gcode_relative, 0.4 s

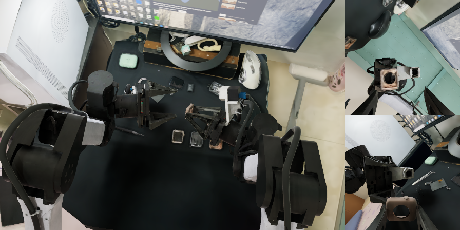R 420 -49 141, 37 92 -9, 63 -32 -71, 38. L 434 9 158, 25 -96 -14, 73 8 68, 64. Camera 173 -28 949, 28 4 -96, 13 -99 0

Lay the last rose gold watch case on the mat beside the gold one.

T1 G91 G1 X0.3 Y0.6 Z0.2 A0.2 B-0.5 C0.0 S32.6
T2 G91 G1 X0.7 Y0.0 Z0.4 A-0.2 B-0.2 C-0.1 S64.0
